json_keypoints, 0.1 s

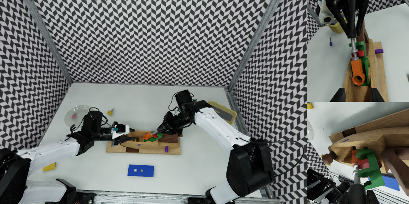R 279 -79 161, 2 65 -76, -37 -70 -61, 21. L 254 54 154, 22 -92 -33, -94 -11 -31, 33. Camera -110 -51 817, 65 2 -76, 4 -100 1
{"right": {"points": [275.9, -157.1, 252.3, 286.3, -64.7, 173.7, 271.4, -93.2, 148.8]}, "left": {"points": [227.5, 164.0, 193.4, 229.2, 50.9, 145.5, 278.9, 56.9, 161.9]}}

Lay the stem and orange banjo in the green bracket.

{"right": {"points": [274.5, -160.9, 248.5, 280.6, -76.0, 163.4, 273.3, -90.0, 151.2]}, "left": {"points": [227.5, 164.0, 193.3, 229.2, 50.9, 145.5, 278.9, 56.9, 162.0]}}
